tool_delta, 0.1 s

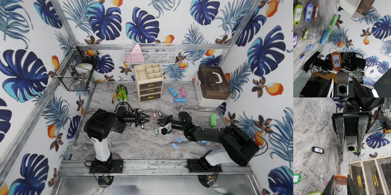R 86 756 384, -89 31 35, -6 -83 56, 21. L 13 750 403, 100 6 3, 3 -88 47, 33. Camera 892, 0 79 62, 100 0 0

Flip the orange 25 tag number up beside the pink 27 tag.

R529523500493520477493 L488517497497496509499
